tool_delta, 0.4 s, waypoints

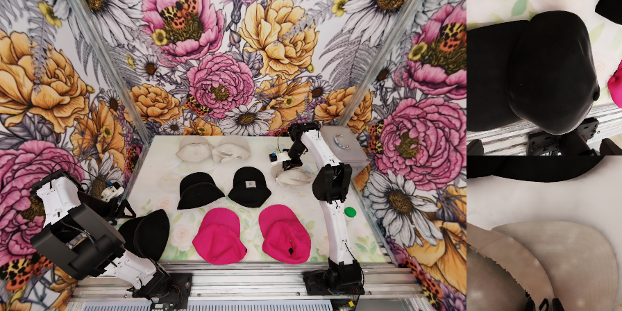R 263 726 527, -21 97 -11, -16 7 98, 14. L -399 647 243, 39 92 2, 91 -39 15, 86. Camera 795, 0 76 64, 100 0 0

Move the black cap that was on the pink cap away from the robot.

R507531503486505493525 L500500500500500500501
